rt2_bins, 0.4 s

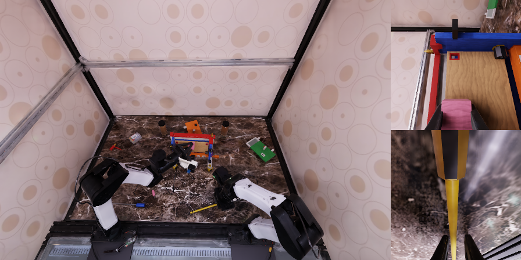R 128 -170 19, -7 23 -97, -96 -29 0, 19. L 358 -31 182, 66 -75 0, 0 -1 -100, 30. Camera -121 -72 885, 64 2 -77, 2 -100 -1

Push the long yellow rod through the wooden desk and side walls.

0 128 128 126 134 130 129 205 128 128 128 128 128 128 255
